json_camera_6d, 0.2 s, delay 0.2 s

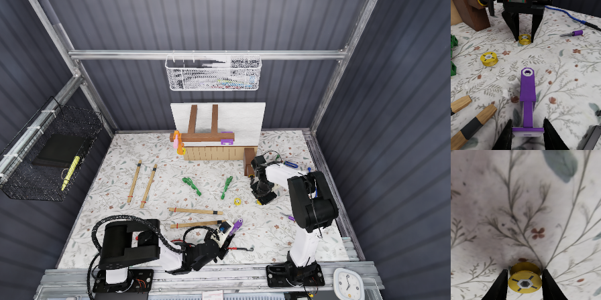R 160 227 952, 0 64 77, 57 63 -52, 33. L 16 333 842, 63 -22 74, 71 54 -45, 29. Camera 891, 0 -64 -77
{"right": {"position": [0.160, 0.227, 0.952], "rotation": [0.819, -0.444, 0.364, 0.574, 0.631, -0.522], "gripper": 0.033}, "left": {"position": [0.016, 0.333, 0.842], "rotation": [0.305, -0.809, -0.503, 0.711, 0.544, -0.445], "gripper": 0.029}}

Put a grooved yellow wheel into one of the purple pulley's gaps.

{"right": {"position": [0.159, 0.220, 0.943], "rotation": [0.817, -0.449, 0.361, 0.576, 0.631, -0.519], "gripper": 0.000}, "left": {"position": [0.016, 0.333, 0.842], "rotation": [0.302, -0.809, -0.504, 0.711, 0.543, -0.447], "gripper": 0.027}}
